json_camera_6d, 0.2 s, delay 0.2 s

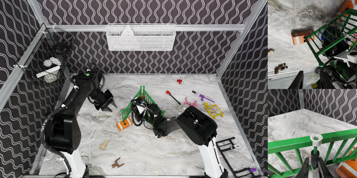R -3 109 969, -68 -37 63, 71 -55 44, 18. L -110 99 841, 51 56 65, 74 -67 0, 32. Camera 891, -1 -63 -78
{"right": {"position": [-0.003, 0.109, 0.969], "rotation": [-0.184, -0.750, -0.635, 0.710, -0.548, 0.442], "gripper": 0.018}, "left": {"position": [-0.110, 0.099, 0.841], "rotation": [-0.436, -0.484, 0.759, 0.743, -0.669, 0.001], "gripper": 0.032}}

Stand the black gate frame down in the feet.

{"right": {"position": [-0.002, 0.103, 0.961], "rotation": [-0.168, -0.742, -0.649, 0.710, -0.548, 0.442], "gripper": 0.018}, "left": {"position": [-0.110, 0.099, 0.840], "rotation": [-0.436, -0.485, 0.758, 0.744, -0.669, 0.000], "gripper": 0.031}}
